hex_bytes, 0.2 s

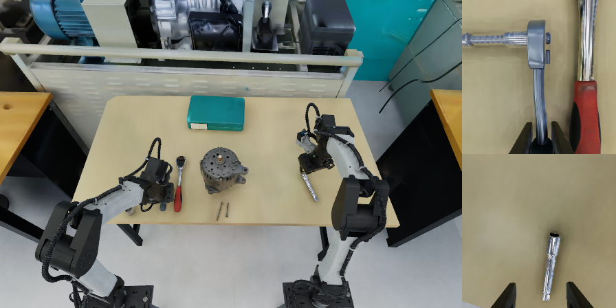R 291 850 507, -9 99 14, 93 3 37, 45. L -227 919 433, 8 93 36, 100 -9 1, 17. Camera 948, 1 83 56, 100 -1 0

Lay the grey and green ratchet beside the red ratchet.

7E08278647F27BE8278387EF7FE8167F8803806FFF
